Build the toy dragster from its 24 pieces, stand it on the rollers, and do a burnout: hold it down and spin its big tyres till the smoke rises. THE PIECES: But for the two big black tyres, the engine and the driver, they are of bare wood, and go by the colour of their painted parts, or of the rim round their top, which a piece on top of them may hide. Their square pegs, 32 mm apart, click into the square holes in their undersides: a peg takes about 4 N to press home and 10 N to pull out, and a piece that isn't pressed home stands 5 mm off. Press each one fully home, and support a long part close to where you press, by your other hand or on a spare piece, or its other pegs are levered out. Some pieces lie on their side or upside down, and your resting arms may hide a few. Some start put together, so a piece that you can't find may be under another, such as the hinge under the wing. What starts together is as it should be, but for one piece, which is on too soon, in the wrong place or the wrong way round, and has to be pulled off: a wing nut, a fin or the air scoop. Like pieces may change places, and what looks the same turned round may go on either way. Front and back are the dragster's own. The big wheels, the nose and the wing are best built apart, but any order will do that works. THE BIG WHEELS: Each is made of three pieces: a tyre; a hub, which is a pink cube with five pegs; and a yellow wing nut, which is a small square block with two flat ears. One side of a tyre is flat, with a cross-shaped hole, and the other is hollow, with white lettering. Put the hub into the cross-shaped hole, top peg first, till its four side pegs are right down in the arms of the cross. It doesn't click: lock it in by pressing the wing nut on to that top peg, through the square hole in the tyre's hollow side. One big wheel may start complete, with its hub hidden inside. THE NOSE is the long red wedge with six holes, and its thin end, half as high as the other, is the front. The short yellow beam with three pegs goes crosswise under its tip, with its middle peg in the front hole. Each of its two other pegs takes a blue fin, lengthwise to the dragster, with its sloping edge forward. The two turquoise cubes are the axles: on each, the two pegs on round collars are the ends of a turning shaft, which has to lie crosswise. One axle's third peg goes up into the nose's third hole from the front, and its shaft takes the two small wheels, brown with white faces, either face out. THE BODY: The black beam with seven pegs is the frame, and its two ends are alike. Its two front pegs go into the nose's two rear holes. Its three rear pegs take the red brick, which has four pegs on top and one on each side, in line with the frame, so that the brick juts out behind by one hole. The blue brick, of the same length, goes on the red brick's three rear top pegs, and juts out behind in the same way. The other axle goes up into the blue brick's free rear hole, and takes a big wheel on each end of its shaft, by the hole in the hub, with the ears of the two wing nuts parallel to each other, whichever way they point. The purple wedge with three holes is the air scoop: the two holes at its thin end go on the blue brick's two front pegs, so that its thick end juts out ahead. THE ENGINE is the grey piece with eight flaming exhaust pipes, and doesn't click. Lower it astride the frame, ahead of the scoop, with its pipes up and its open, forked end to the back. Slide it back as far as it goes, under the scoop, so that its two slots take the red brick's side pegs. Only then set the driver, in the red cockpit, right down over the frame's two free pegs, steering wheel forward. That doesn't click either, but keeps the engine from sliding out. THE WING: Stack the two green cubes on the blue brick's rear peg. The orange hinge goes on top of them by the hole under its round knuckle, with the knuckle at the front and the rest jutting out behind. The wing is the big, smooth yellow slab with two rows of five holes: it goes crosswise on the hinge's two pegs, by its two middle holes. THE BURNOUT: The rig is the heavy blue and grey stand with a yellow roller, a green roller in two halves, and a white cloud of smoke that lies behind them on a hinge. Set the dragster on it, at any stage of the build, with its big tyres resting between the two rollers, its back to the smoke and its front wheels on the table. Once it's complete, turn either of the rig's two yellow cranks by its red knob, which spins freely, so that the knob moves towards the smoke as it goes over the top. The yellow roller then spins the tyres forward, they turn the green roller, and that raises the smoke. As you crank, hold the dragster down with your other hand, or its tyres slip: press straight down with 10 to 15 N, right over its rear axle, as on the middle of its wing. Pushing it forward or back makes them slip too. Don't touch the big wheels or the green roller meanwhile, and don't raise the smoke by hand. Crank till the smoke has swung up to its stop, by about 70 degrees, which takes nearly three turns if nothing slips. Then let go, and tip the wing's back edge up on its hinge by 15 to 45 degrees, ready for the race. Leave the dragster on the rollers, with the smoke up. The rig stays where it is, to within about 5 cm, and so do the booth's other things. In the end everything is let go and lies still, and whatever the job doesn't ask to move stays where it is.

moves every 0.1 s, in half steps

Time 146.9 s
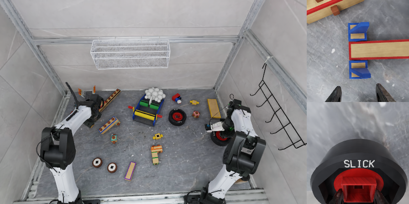C552 R605709351509600501509498600038 L407713372461589522550500586045

R500482500
R502482502
R502482504
R502482504
R502482504
R502482504
R502482504
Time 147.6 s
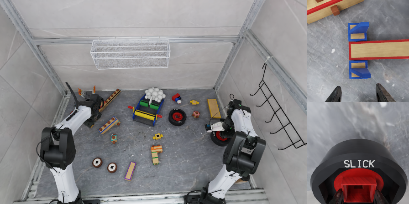C552 R605709351509600501509498600038 L407713372461589522550500586045

R502484504
R500488500
R500492498
R500492500
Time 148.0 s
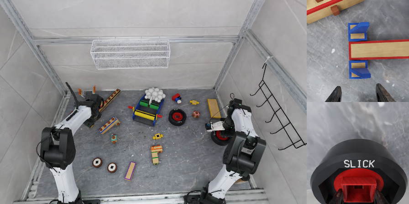C552 R605708351509600501509498600038 L407713372461589522550500586045

R500492500
R500492500
R500492500
R500492500
R500492500
R500492502
R500492500
R500492502
R502486494498498504490
R503478486492494506490
R511482476494496506490
R515496469496498504490
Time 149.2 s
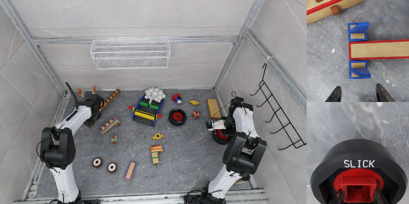C552 R605705351509600501509499600038 L407713372461589522550500586045

R520510461
R516510463
R511502470
R509498478
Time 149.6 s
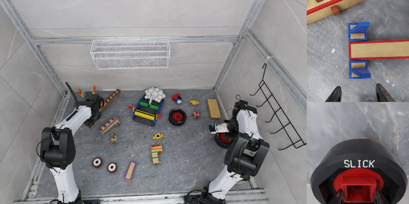C552 R608706346507600498510502599038 L407713372461589522550500586045

R507498480
R507500478
R507500478
R507500482
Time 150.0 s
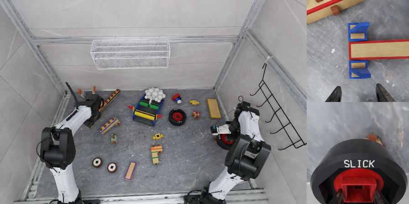C552 R610706344508600498510501599038 L407713372461589522550500586045

R503500486
R500502490
R498502492
R498502492
